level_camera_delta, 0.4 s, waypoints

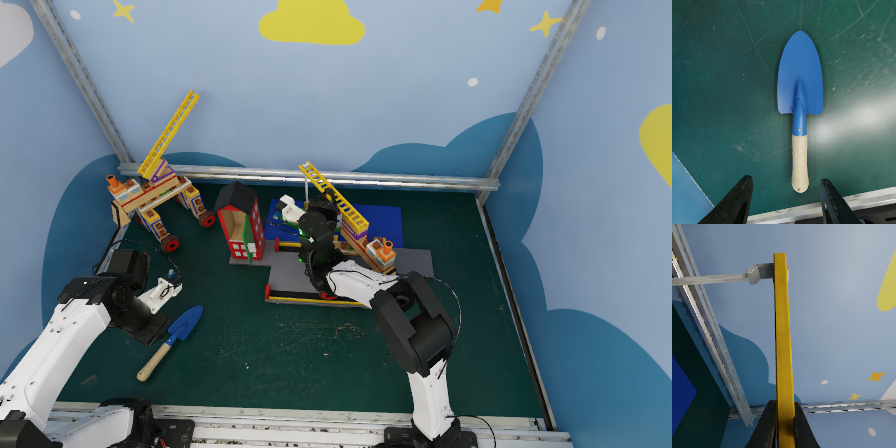R 5 655 618, 20 -2 98, 2 -100 -2, 10. L -383 790 326, -4 98 18, 88 12 -46, 49. Camera 901, 3 78 62, 100 -3 0

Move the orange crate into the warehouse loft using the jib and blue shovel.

R499496500501499501496 L478524458481497494499
